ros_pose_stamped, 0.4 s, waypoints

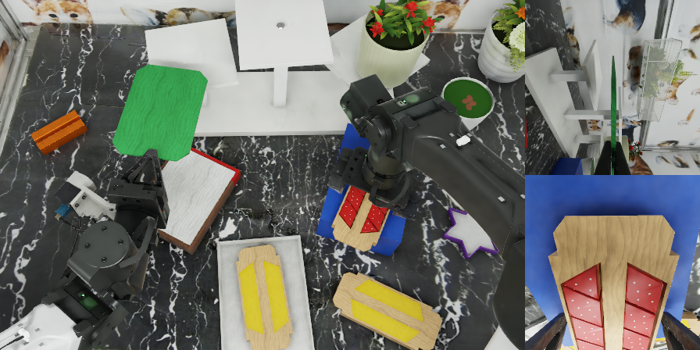R 306 -159 98, 0 -1 -100, -42 -91 0, 90. L 316 180 212, 100 -9 -4, 4 -4 100, 3. Camera -17 6 836, 44 1 -90, 2 -100 -1
right_pose: {position: {x: 0.3062, y: -0.1586, z: 0.0982}, orientation: {x: 0.977, y: -0.214, z: 0.001, w: 0.003}}
right_gripper: {position: 0.0895}
left_pose: {position: {x: 0.3160, y: 0.1798, z: 0.2115}, orientation: {x: 0.539, y: 0.479, z: 0.476, w: 0.502}}
left_gripper: {position: 0.0029}

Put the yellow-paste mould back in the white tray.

right_pose: {position: {x: 0.2947, y: -0.1607, z: 0.1296}, orientation: {x: 0.988, y: -0.153, z: 0.007, w: -0.002}}
right_gripper: {position: 0.0910}
left_pose: {position: {x: 0.3160, y: 0.1798, z: 0.2117}, orientation: {x: 0.540, y: 0.479, z: 0.477, w: 0.502}}
left_gripper: {position: 0.0000}
